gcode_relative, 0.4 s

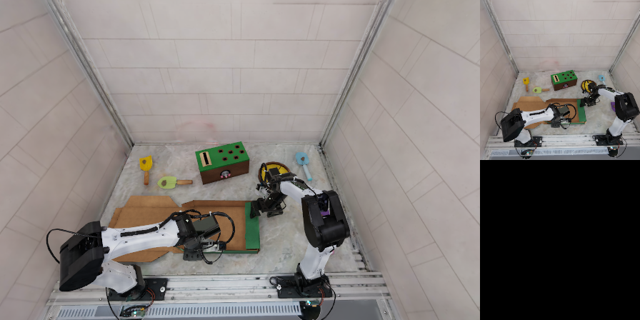R 267 -164 46, -15 40 -90, -24 87 43, 93. L 123 98 49, 6 1 -100, 100 -2 6, 2. Camera -122 -58 893, 64 -2 -77, -2 -100 1

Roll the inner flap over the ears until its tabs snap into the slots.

T1 G91 G1 X-8.7 Y-1.3 Z-2.4 A2.5 B1.3 C-10.6 S92.8
T2 G91 G1 X0.0 Y0.0 Z0.0 A0.0 B0.0 C0.0 S0.0
